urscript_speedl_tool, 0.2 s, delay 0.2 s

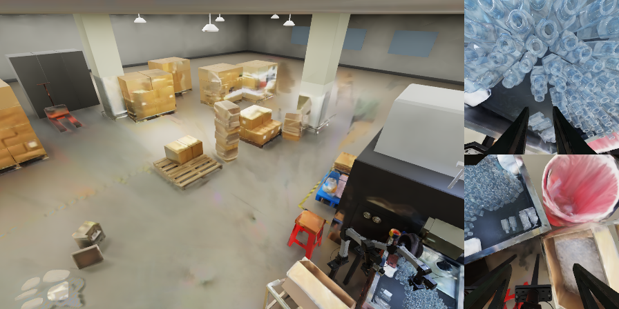R 1125 1768 973, 19 88 -43, -91 -1 -42, 92. L 1537 1961 956, 1 100 -5, 8 -5 -100, 37. Camera 2077, 0 54 84, 100 0 0

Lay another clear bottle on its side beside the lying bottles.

speedl(in_tool([0.000, 0.000, 0.000, 0.00, 0.00, 0.00]), a=5) # right
rq_move(0) # right
speedl(in_tool([0.000, 0.000, 0.034, 0.00, 0.00, 0.00]), a=5) # left
rq_move(156) # left
